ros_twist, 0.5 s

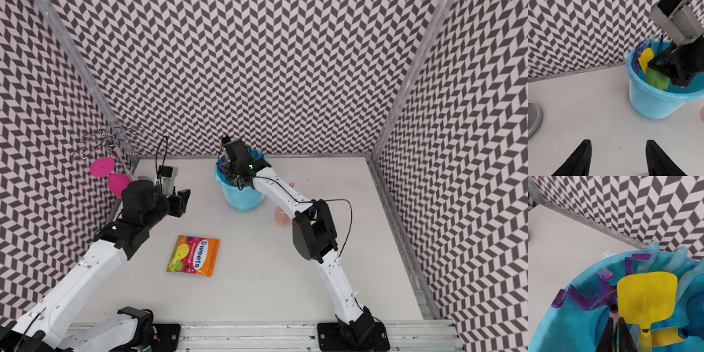R 527 77 184, 67 39 -63, 50 -86 0, 6. L 357 212 258, 86 -23 -45, -26 -97 0, 50. Camera -107 -58 881, 64 1 -77, 0 -100 -1

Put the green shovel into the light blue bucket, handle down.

right_twist: {linear: {x: 0.001, y: 0.001, z: 0.000}, angular: {x: 0.01, y: 0.00, z: 0.00}}
right_gripper: {position: 0.028}
left_twist: {linear: {x: 0.000, y: 0.000, z: 0.000}, angular: {x: 0.00, y: 0.00, z: 0.00}}
left_gripper: {position: 0.050}
